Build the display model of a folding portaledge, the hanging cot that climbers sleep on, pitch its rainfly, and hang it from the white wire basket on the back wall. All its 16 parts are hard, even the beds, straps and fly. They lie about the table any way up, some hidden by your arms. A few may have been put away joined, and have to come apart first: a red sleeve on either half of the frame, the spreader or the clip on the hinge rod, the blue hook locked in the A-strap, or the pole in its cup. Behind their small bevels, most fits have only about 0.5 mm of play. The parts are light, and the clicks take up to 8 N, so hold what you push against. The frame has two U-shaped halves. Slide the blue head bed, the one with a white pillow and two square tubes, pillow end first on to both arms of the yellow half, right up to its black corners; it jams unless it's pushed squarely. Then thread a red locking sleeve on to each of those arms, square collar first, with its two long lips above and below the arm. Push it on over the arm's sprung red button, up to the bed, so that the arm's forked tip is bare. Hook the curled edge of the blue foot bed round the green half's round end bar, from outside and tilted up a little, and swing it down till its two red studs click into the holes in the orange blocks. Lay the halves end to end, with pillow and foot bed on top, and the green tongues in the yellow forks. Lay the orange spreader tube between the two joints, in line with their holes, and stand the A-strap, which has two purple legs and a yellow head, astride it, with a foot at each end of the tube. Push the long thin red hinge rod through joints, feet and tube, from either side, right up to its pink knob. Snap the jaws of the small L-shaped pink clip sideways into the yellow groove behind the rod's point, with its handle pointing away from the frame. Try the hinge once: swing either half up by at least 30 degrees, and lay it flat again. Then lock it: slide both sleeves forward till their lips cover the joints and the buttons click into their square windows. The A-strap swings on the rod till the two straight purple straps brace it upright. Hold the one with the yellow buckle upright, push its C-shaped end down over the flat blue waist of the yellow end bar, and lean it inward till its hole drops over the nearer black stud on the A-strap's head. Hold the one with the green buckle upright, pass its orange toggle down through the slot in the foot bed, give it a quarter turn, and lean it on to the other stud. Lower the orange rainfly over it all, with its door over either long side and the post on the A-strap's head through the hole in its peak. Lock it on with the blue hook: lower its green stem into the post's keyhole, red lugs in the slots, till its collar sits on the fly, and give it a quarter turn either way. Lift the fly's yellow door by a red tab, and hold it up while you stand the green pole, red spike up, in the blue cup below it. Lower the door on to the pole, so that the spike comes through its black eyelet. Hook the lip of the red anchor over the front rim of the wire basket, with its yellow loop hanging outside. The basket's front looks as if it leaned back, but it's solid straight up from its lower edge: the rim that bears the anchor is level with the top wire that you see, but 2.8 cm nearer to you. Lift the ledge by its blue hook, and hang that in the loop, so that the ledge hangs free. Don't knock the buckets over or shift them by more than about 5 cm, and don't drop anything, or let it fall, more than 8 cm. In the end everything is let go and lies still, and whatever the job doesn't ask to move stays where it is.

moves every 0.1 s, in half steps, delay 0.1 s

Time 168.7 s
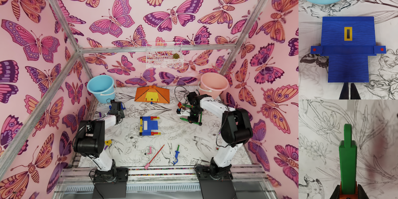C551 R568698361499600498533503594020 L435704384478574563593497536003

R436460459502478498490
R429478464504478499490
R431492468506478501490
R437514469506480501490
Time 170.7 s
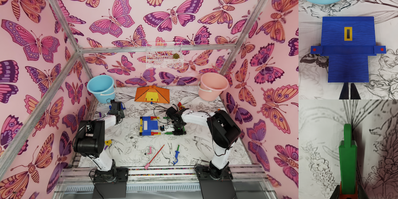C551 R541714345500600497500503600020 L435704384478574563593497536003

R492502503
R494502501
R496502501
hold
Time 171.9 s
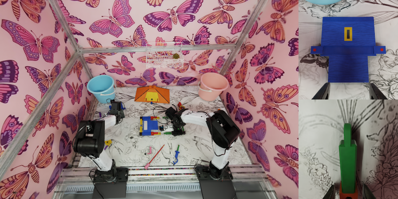C551 R540714345499600498500502600034 L435703384478574563593497536060

L500500500500500500521
L500500500500500500506
hold
hold
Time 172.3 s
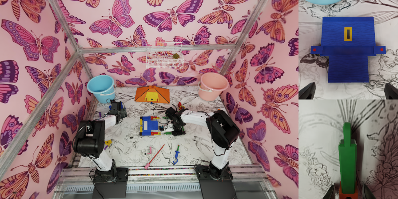C551 R540714345500600498500502600034 L435703384478574563593497536090

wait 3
R500488500
R500478502
R498470502
R499466504
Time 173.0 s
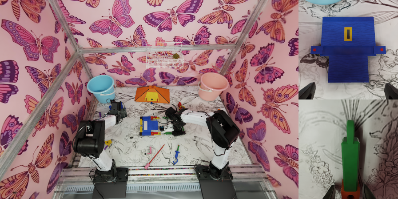C551 R541714345501600497500503600034 L435703384478574563593497536090

R498466502
R498464502
R497462505
R497458507507500503500
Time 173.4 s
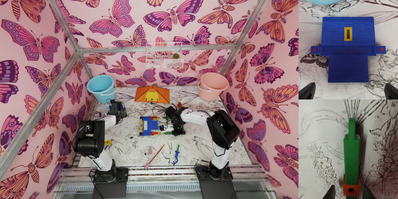C551 R541712345502600495500505600034 L435703384478574563593497536090

R495458507507500503500
R497464505507500505500
R497470505505500505500
R497476505505500505500
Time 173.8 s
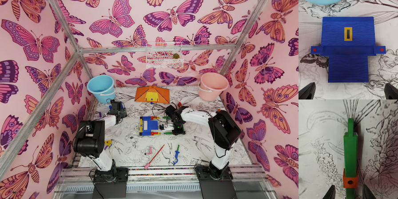C551 R541709345502600496500504600034 L435703384478574563593497536090

R497478505505500503500
R495478507505500505500
R495478507505500505500
R495480507505500505500
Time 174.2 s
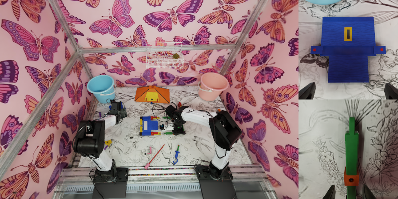C551 R541708345502600496500504600034 L435703384478574563593497536090

R497486505
R498494502
hold
hold
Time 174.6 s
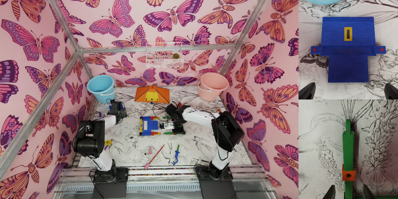C551 R540706345500600498500502600034 L435703384478574563593497536090

hold
L494518513
L490530524
L488540533
L492540534
L495526538
L496516537507502503500
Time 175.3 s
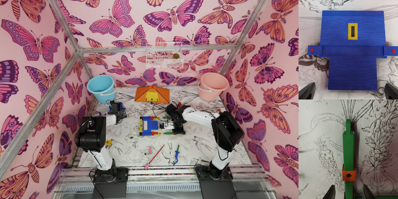C551 R540706345500600498500502600034 L432710386477576561593498537090

L496512535507502503500
L499512529
L496512525
L496514525
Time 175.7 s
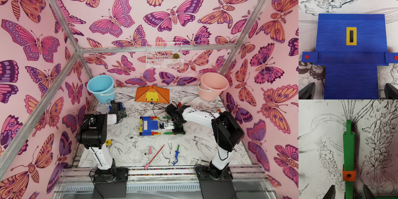C551 R540706345500600498500502600034 L432711389477575562593497537090

L494516525
L496518525
L498514521
L501508518
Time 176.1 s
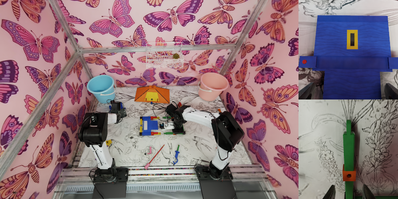C551 R540706345500600498500502600034 L431713390477574563593497537090

L500506514
L502506514
L502506514
L502506514
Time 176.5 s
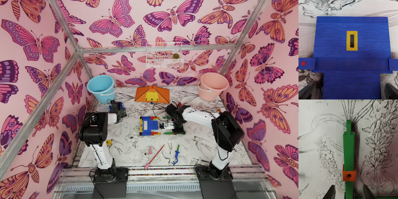C551 R540706345500600498500502600034 L431713391477574563593497537090

L502506510
L501504506
L500504502
hold
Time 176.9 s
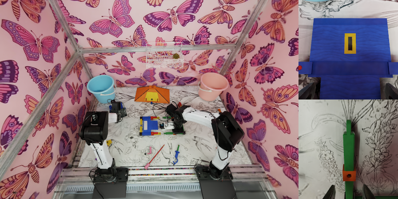C551 R540706345500600498500502600034 L431714392477574563593498537090

hold
hold
hold
L500500500500500500471
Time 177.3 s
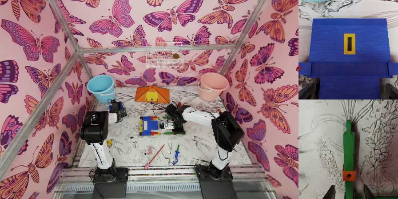C551 R540706345500600498500502600034 L431714392477574564593498536090

L500500500500500500471
L500500500500500500484
L500500500500500500487
L500500500500500500487
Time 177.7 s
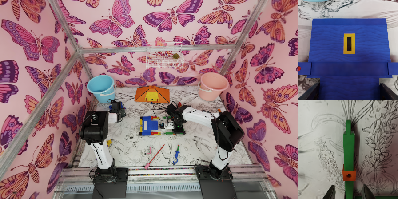C551 R540706345500600498500502600034 L431714392477574564593498536075

L500500500500500500487
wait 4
R527496493508498513500 L500476500
R552492487519496525500 L500454500
R575484476525494536500 L519436495498508500490
R572472483532492543500 L541422489498518502490
R555472492534488545500 L566430482498530502490
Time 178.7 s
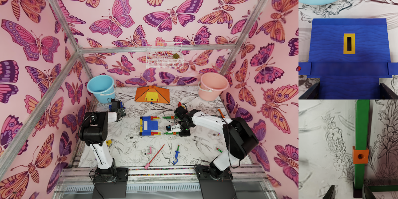C551 R551705341490599503501497600034 L432710393478575563593498535075

R551480489532486543500 L587448476495540505490
R531488492524486534500 L577472476492536503490
R532488488524484534500 L578480472491536504490
R536484485525484536500 L578474470493538505490
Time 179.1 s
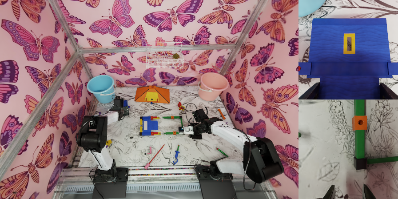C551 R563702338472595516502484599034 L443704391487575565598500519075

R531488482522486531500 L569470476497534505490
R510490486516486522500 L577464476497538505490
R488496490508484513500 L581466475497540505490
R486502490503488508500 L569470477496534503490
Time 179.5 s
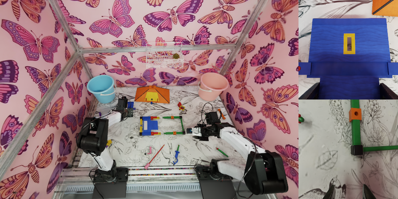C551 R569699337461589524502475597034 L453702387496577563600503502075

R490504492503494506500 L577466476496536503490
R492504491 L581462475496538503490
R494506491 L571464477498534502490
R495502495 L577464474498538502490
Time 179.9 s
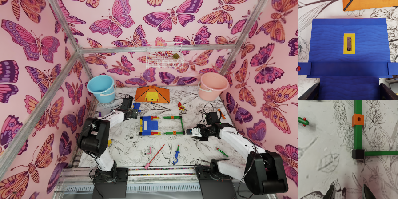C551 R568700336458588523499474597034 L465700384506580560599505484075

L580466471496540503490
L569468476496534503490
L579468474496538503490
L580474469494540503490
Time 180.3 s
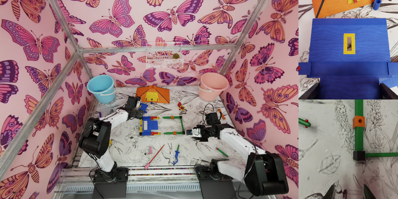C551 R567700336457587524499473596034 L476697382515581557594506467075

L568482470494534503490
L575488466492538503490
L579496464491540504490
L568500470491534504490
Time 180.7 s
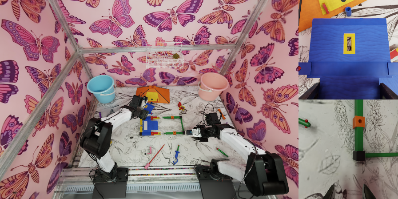C551 R567700336457587524499473596034 L487694379524581553587507451075

L573500467491538504490
L577500464491540506490
L565498468493534505490
L575500464491538504490
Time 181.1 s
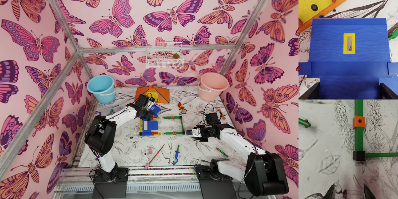C551 R567700336457587524499473596034 L498693376531583546576507436075

L576502462489540506490
L563502468491534504490
L572506461491538504490
L573508456489542506490
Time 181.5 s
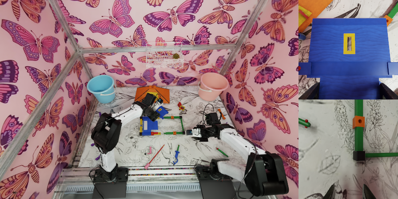C551 R567700336457587524499473596034 L509693373537585538564507423075

L565506464491536506490
L572506459489540504490
L573508454489542506490
L562506460489536504490
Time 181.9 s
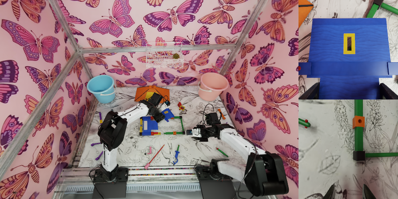C551 R567700336457587524499473596034 L519694370541587529549506413075

L569508455489538506490
L570510451487542506490
L560508459489536506490
L565510452487540506490
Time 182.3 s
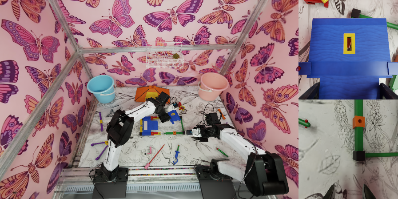C551 R567700336457587524499473596034 L531694368543588520533506406075

L562512448485540507490
L557508453487536506490
L546522451487532506490
L530530452487528506490
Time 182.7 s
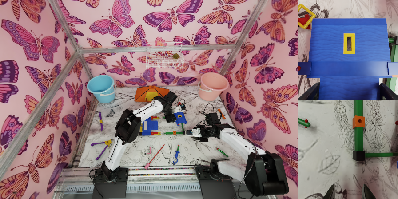C551 R567700336457587524499473596034 L541695365544589511516505401076

L525532459487524506490
L516526465489518504490
L509522470491512504490
L503518473490508502490
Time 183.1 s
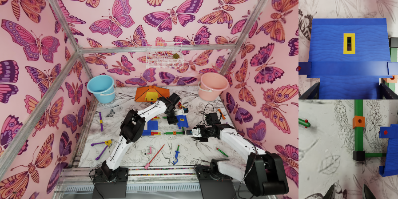C551 R567700336457587524499473596034 L545700363543590505507503400076

L502520475492506501490
L502526475490504502490
L500530478492504501490
L500536476490504502490
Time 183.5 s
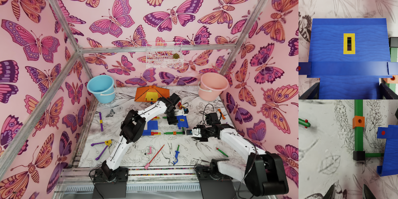C551 R567700336457587524499473596034 L545700363543590505506503400076

L498536476490504502490
L498530478490504502490
L500522478490504502490
L500518476492504501490
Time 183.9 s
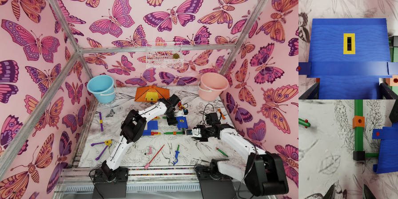C551 R567700336457587524499473596034 L545703362543590505505502400076

L500516476492502501490
L500514476492502501490
L498512476490502502490
L498508480492502501490
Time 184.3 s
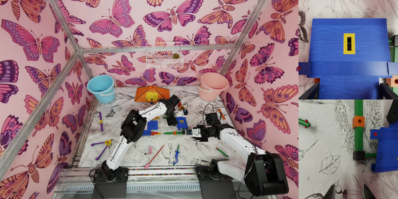C551 R567700336457587524499473596034 L545704362543590504505502400076

L501506482494502501490
L499506484
L498504490
L499498496
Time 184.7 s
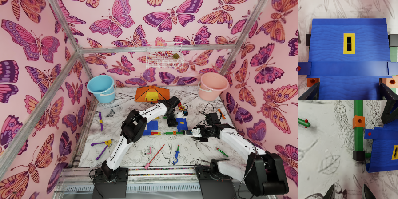C551 R567700336457587524499473596034 L545705360543591501504499400076

hold
L498496502
L499496504
L499496504
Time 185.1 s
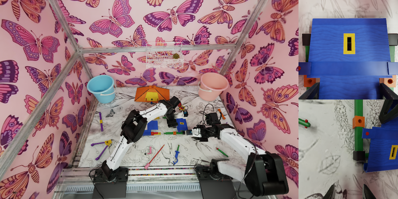C551 R567700336457587524499473596034 L545705359542591500504499400076

L501496504
L501496504
L500496502
L501496504
L500496502
L500496502
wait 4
L500502502
L498504500
L496508503
L494512503500500498490
L496508503
L498504500
hold
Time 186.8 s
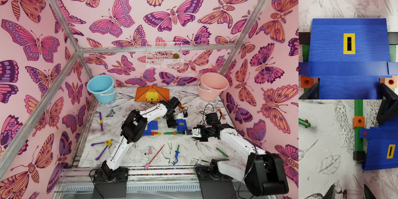C551 R567700336457587524499473596034 L544707359542591500504498400076

hold
hold
hold
hold
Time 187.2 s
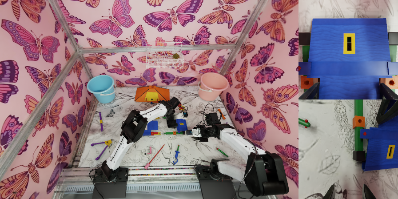C551 R567700336457587524499473596034 L544707359542591500504498400076

hold
hold
hold
hold
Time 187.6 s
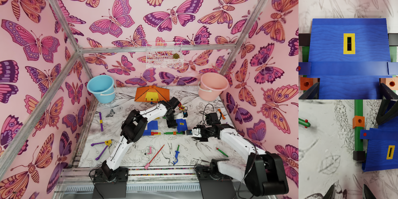C551 R568700336457587524499473596034 L545707359543590500504498400076

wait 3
L494498501
L488498500
L484498501
L484500503
L486500502
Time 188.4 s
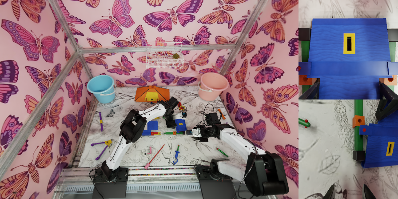C551 R568700336457587524499473596034 L542707359543590499504497400076

L491500504
L494502503
hold
hold
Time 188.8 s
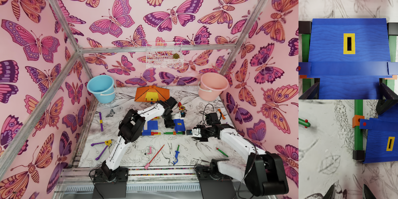C551 R568700336457587524499473596034 L540707359542591499504498400076

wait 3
L496500503
L492498501
L486498500
L482496501500502498490
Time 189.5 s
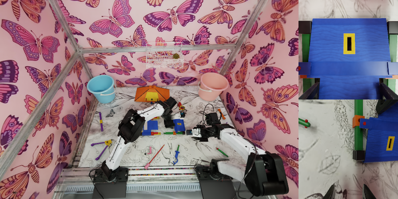C551 R568700336457587524499473596034 L540707359543590500503498400076

L486500500501502494490
L490502500501502492490
L494506499500502488490
L498508500500502486490
